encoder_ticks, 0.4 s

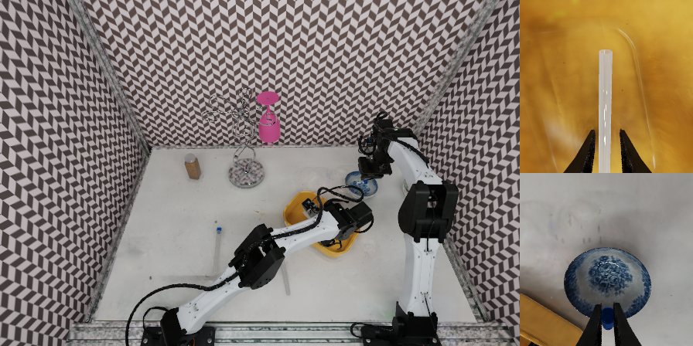R joints -1 133 125 -72 -4 -1, 493 -303 98, 17 5 -98, 1 -100 -5, 14. L joints -61 148 134 -63 -27 -99, 328 -137 29, 49 4 -87, 58 -76 28, 27. Camera -111 68 878, 63 1 -78, 0 -100 -1
2036,3556,3466,1230,2008,2035,14,1348,3731,3568,1333,1740,921,27

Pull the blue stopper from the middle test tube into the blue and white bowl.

2037,3561,3468,1230,2006,2037,0,1340,3720,3712,1202,1754,939,27
